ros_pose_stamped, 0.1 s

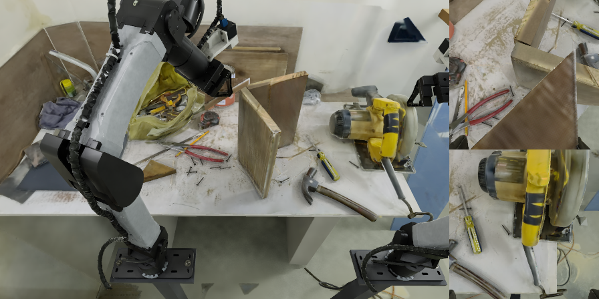R 275 -354 313, 48 1 -88, 1 -100 0, 93. L 298 145 346, 38 -45 -81, -73 -68 4, 71. Camera -215 119 724, 64 2 -77, 1 -100 -1
right_pose: {position: {x: 0.2746, y: -0.3543, z: 0.3130}, orientation: {x: -0.969, y: -0.004, z: -0.249, w: 0.002}}
right_gripper: {position: 0.0932}
left_pose: {position: {x: 0.2976, y: 0.1451, z: 0.3456}, orientation: {x: 0.874, y: -0.372, z: 0.279, w: 0.139}}
left_gripper: {position: 0.0709}

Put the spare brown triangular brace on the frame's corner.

right_pose: {position: {x: 0.2745, y: -0.3542, z: 0.3131}, orientation: {x: -0.969, y: -0.004, z: -0.249, w: 0.002}}
left_pose: {position: {x: 0.3376, y: 0.1041, z: 0.3646}, orientation: {x: 0.918, y: -0.237, z: 0.304, w: 0.092}}
left_gripper: {position: 0.0294}
